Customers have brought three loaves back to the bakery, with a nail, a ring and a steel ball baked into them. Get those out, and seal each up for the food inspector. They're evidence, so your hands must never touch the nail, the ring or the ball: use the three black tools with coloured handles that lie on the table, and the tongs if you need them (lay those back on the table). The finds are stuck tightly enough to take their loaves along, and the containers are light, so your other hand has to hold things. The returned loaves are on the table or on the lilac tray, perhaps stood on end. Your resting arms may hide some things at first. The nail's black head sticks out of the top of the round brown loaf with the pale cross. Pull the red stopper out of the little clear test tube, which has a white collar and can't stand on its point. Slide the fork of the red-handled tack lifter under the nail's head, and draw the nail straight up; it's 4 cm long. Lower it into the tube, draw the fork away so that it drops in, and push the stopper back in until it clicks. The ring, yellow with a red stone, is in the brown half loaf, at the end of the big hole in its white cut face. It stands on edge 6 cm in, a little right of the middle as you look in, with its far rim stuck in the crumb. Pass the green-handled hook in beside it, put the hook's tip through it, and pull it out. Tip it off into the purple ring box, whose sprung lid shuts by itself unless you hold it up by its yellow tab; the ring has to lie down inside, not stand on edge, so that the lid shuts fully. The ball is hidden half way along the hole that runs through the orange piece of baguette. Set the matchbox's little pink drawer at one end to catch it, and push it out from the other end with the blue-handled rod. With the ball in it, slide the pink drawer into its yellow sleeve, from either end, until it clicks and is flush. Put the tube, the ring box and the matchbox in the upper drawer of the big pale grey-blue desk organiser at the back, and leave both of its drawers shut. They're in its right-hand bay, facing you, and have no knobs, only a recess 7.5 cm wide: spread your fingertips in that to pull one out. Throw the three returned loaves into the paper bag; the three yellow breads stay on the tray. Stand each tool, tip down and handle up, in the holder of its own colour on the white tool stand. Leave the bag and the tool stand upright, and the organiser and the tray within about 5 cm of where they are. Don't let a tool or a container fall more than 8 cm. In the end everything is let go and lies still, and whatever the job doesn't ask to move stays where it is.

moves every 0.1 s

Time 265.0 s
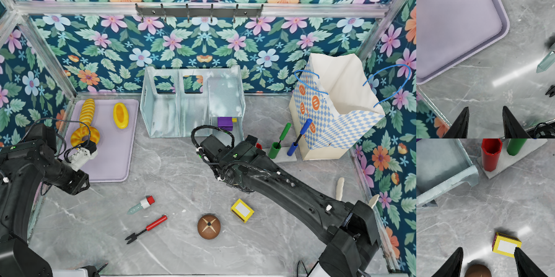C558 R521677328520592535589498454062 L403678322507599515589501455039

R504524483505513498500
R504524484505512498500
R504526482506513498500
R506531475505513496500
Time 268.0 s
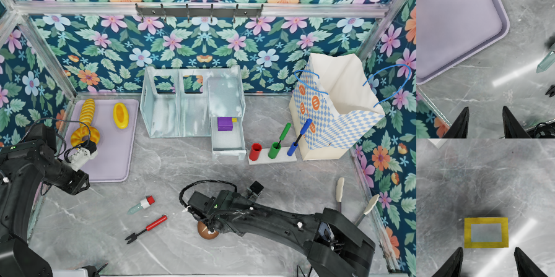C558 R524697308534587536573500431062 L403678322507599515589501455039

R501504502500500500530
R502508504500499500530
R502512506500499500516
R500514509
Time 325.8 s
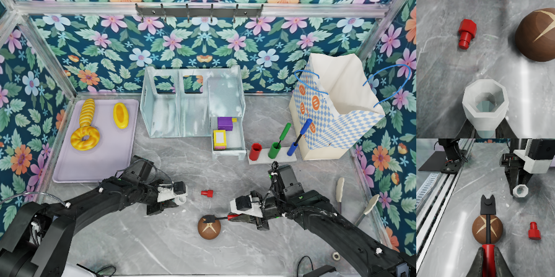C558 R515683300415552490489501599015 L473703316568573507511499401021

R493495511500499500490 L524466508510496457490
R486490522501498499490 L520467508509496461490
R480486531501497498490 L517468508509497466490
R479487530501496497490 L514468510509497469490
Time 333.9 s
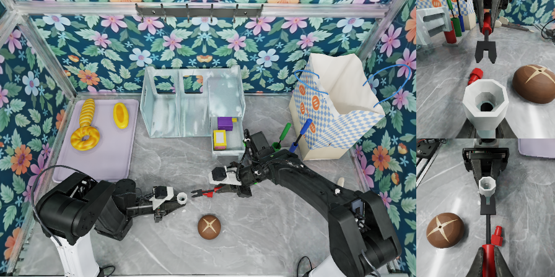C558 R505686322425565487482498598015 L479700317596522520521500402021

R500504499
R500503499
hold
hold
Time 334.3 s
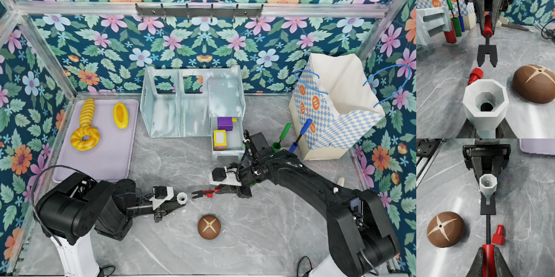C558 R505687321426566486482499598015 L479700317596522520521500402021

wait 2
R520488502505498492490
R540477505510497484490
R558466508515496476490
R566457508520494472490
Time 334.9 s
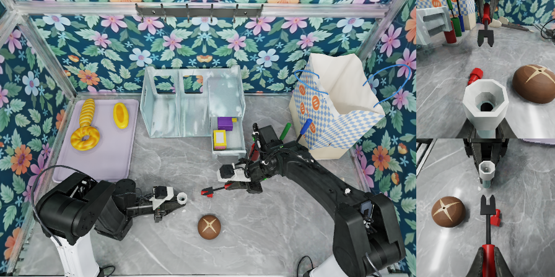C558 R515681325434574491480495598015 L479700317596522520521500402021

R570457502520493469490
R573462499518492467490
R575467498516493465490
R576467499516493464490
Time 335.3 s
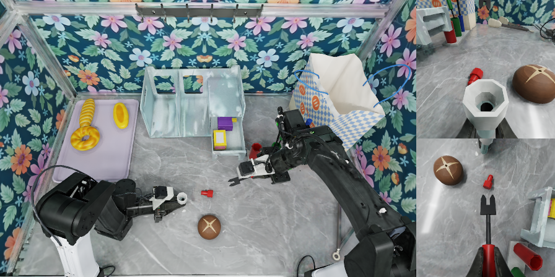C558 R534669328455589504472482594015 L479700317596522520521500402021

R566468505516492462490
R557469512517491461490
R537476527517490458490
R522484538516491456490
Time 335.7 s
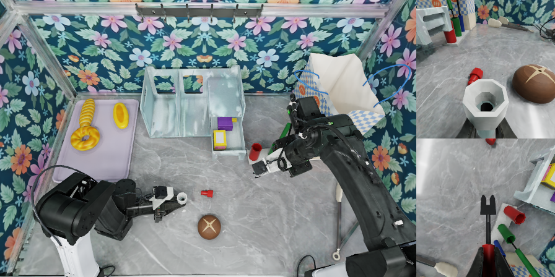C558 R546660334484597517457477588015 L479700317596522520521500402021

R505492550515491453490
R499495559516492451490
R499493561518494452490
R500488560520494453490
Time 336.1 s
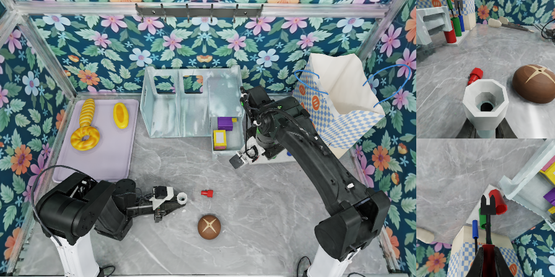C558 R539663348514595527440487579015 L479700317596522520521500402021

R506488549518496460490
R508489540517497465490
R512494525513499474490
R512497518511500482490
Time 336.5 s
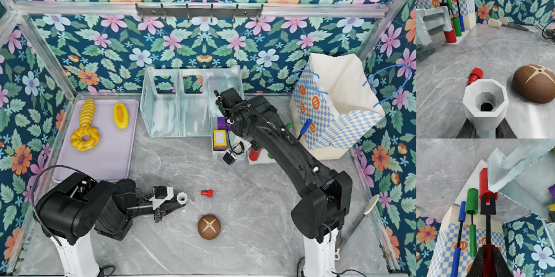C558 R537667360540584538433498575015 L479700317596522520521500402021

R510493512510500488490
R508492509508500490490
R507488507508500491490
R507485507507500492490
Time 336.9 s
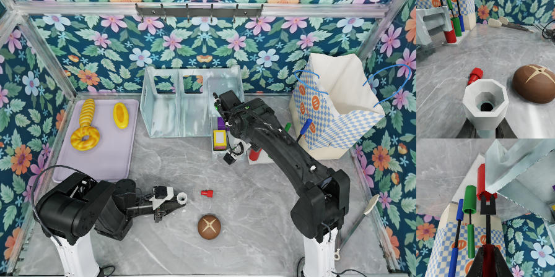C558 R538668361542582540433498574015 L479700317596522520521500402021

R507486505507500492490
R507486504506500492490
R506487504506500493490
R505489503505500494490
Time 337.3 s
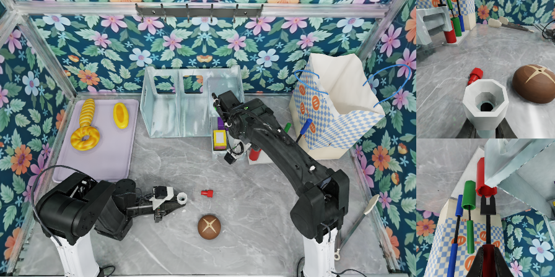C558 R539667362545579542433499574015 L479700317596522520521500402021

R505491502504500496490
R504493501502501497490
R503495500
R502496500
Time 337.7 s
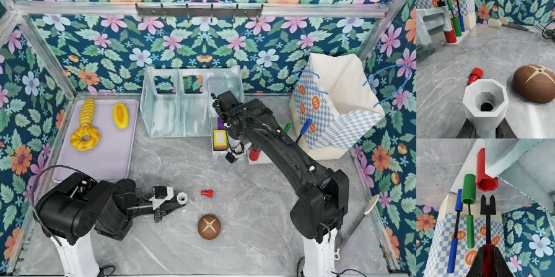C558 R540666363548576544433499574015 L479700317596522520521500402021

R500496500
R499497500
R499497500
hold
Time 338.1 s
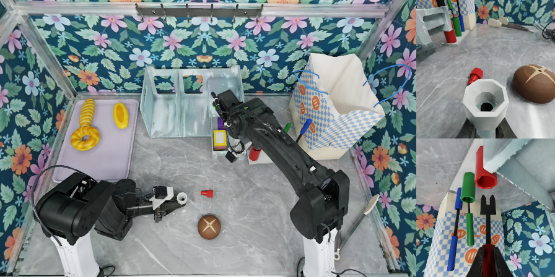C558 R539665363548576545433499574015 L479700317595522520521500402021

hold
R500502499
R500503500
R499502500
R499502500
R499502500
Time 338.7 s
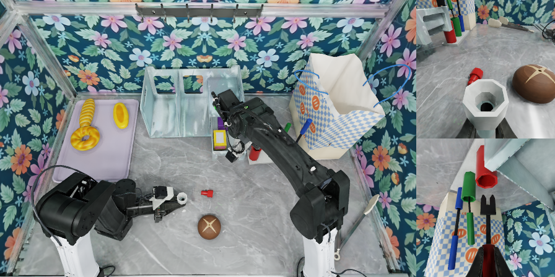C558 R540664363548576544433499574015 L479700317596522520521500402021

R499502500
R499502500
R499502500
R499505499498499502490
R499508498496500504490
R499509498495500505490
R500510499494500505490
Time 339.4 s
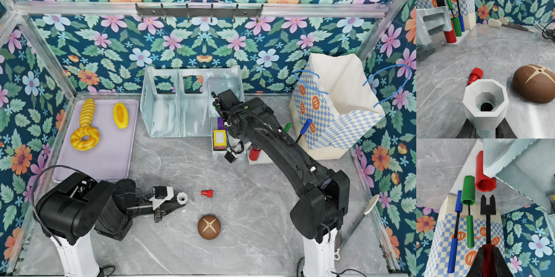C558 R539665362545578543433498574015 L479700317596522520521500402021

R501509501495500504490
R503508503496501503490
R503509504497501502490
R502511504
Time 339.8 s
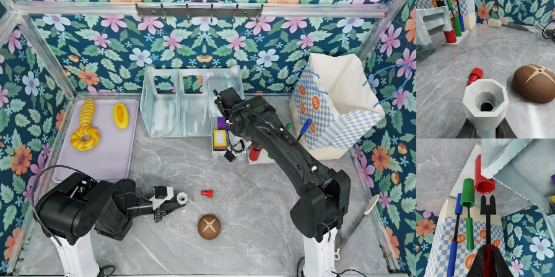C558 R539666363543580542433497575015 L479700317596522520521500402021

R502513503
R501514504
R502516504499500501490
R502519503
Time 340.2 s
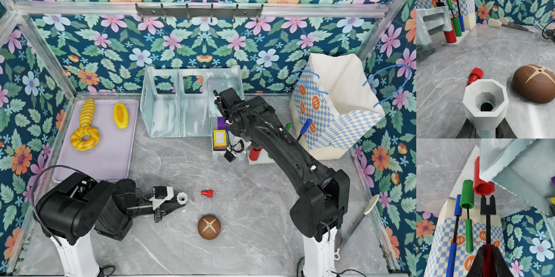C558 R539667363543580541433497575015 L479700317595522520521500402021

R501523504
R500522506500500502490
R501526505
R502531503
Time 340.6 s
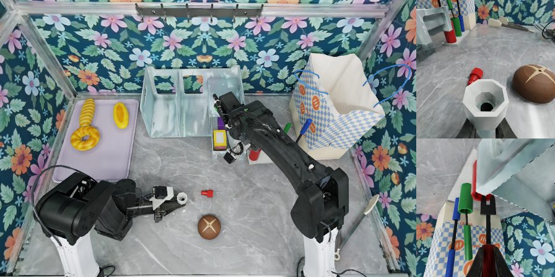C558 R539670364543579543434496575015 L479700317596522520521500402021

R501532502
R501537500495500501490
R501542499493500500490
R501543496492500500490
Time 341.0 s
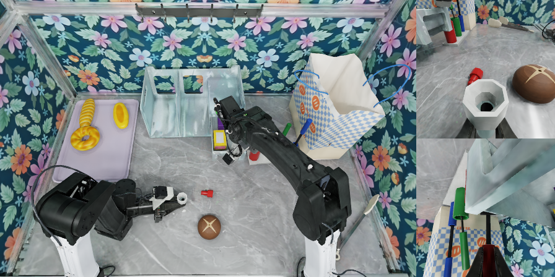C558 R538674365542578546434492574015 L479700317596522520521500402021

R504533495493500499490
R505536493491500499490
R505539493491500499490
R506542493490500499490
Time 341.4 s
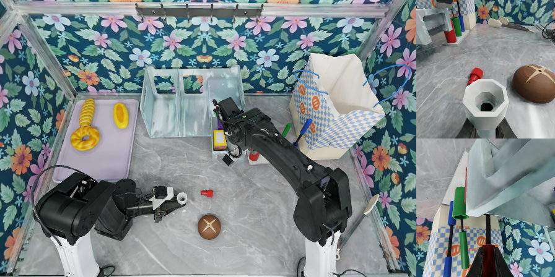C558 R538674365543577547433492574015 L479700317595522520521500402021

R506545493490501499490
R506546493489501500490
R507546493489501500490
R507546493488501500490
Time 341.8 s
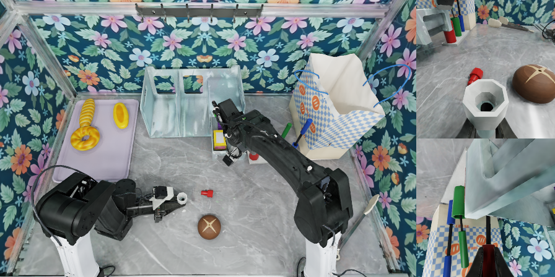C558 R538674365544576549433492573015 L479700317596522520521500402021

R507546492487501500490
R507545492487501500490
R507546492487501500490
R507545492487501500490
R507545492487501500490
R507545492487501500490
R507537492487501500490
R507529492487501500490
R507522492487501500490
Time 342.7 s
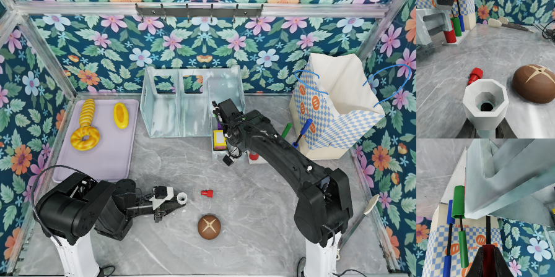C558 R538674365544576548433492573015 L479700317596522520521500402021

R506514493488501501490
R505507492489501501490
R505499491490501500490
R505492491491501500490
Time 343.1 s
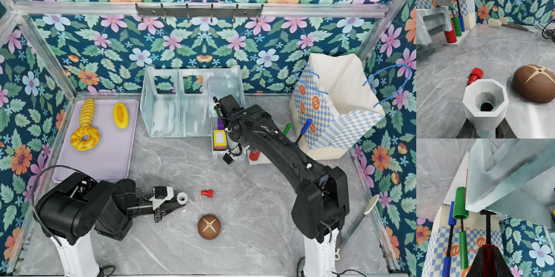C558 R538673365542579544433494574015 L479700317596522520521500402021

R506485492493501499490
R506484493494501499490
R506485494495501499490
R505495495495500499490
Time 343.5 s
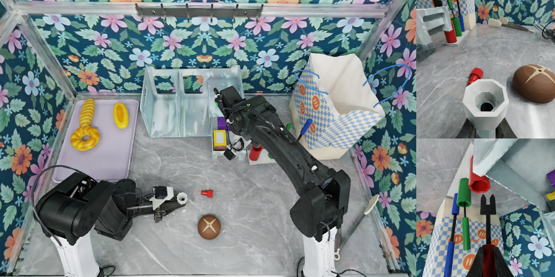C558 R538664364542580543433495574015 L479700317595522520521500402021

R505503495495500499490
R505508496495500499490
R504508498496501499490
R503508499497501499490
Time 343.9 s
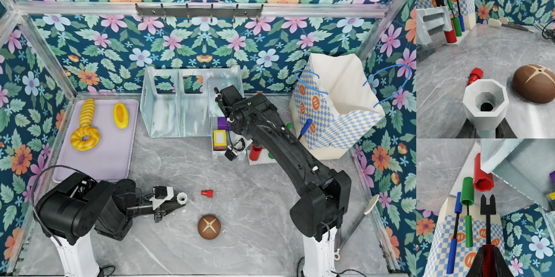C558 R539664363543580542433497574015 L479700317596522520521500402021

R503508500497501500490
R502506501
R502504501
R501502501
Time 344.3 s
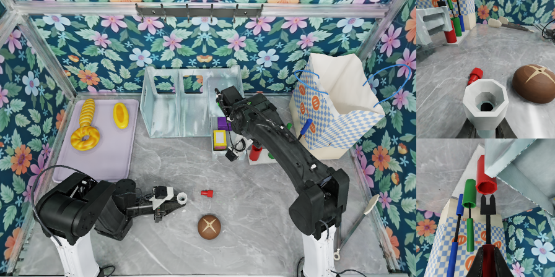C558 R540666363544581539434499575015 L479700317596522520521500402021

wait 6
R500501501
R501503502
R501504502
R502505501
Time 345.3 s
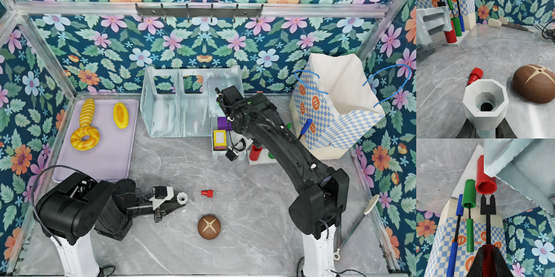C558 R540666363543581539434499575015 L479700317596522520521500402021

R502506501
R502507499
R502507499
R501507500
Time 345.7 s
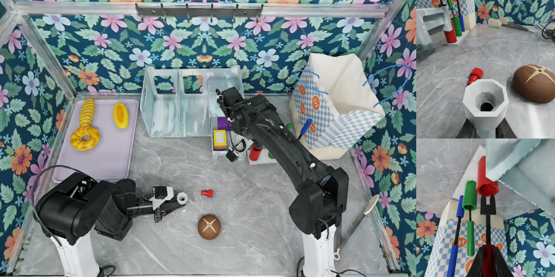C558 R540668363544581538434500575015 L479700317596522520521500402021

R501507500501499500490
R500507501
R500508501502499500490
R499505502503499501490
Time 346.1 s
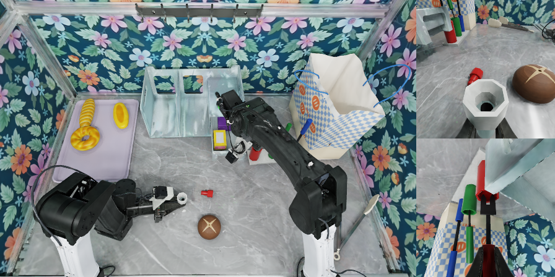C558 R540672363544581538434500575015 L479700317596522520521500402021

R499509502503499501490
R499510503504499501490
R499514502504499501490
R500515501504499501490
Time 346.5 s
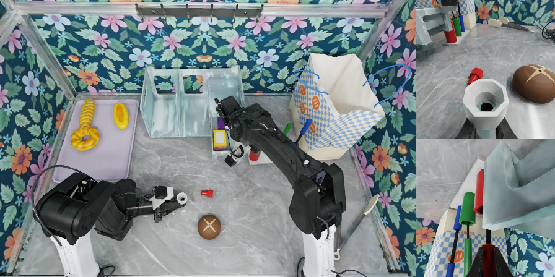C558 R540678363544581537434501575015 L479700317596522520521500402021

R500507501504499501490
R500503501504499501490
R500501501504499501490
R501504499
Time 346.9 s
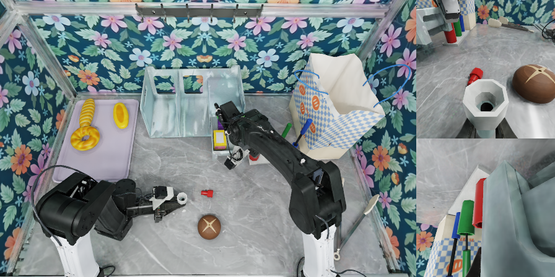C558 R540683363544581537434501575015 L479700317596522520521500402021

R501502498
R501500499
R501498499502499501490
R501499499
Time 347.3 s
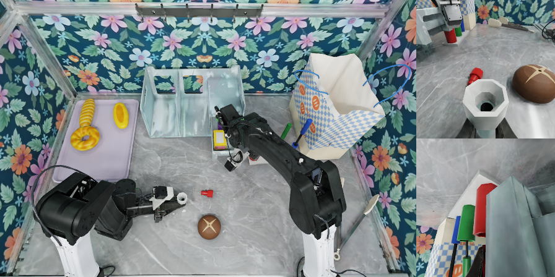C558 R540686363545581538434501576015 L479700317596522520521500402021

R501501498
R501503497
R500502496
R499501496
